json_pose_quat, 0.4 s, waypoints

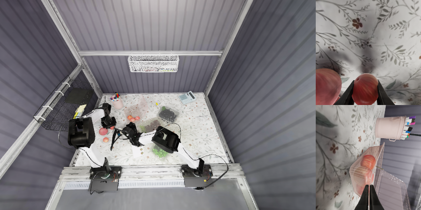R 351 177 60, 90 27 -34, 32 12 94, 4. L 334 338 36, 6 3 -100, 48 -88 0, 33. Camera -129 -41 889, 63 -1 -78, -2 -100 0
{"right": {"position": [0.351, 0.177, 0.060], "rotation": [0.347, 0.481, 0.661, 0.459], "gripper": 0.004}, "left": {"position": [0.334, 0.338, 0.036], "rotation": [0.006, -0.968, -0.249, -0.032], "gripper": 0.033}}

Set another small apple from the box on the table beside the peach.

{"right": {"rotation": [0.348, 0.481, 0.661, 0.459], "gripper": 0.000}, "left": {"position": [0.335, 0.339, 0.031], "rotation": [0.009, -0.966, -0.255, -0.037], "gripper": 0.029}}
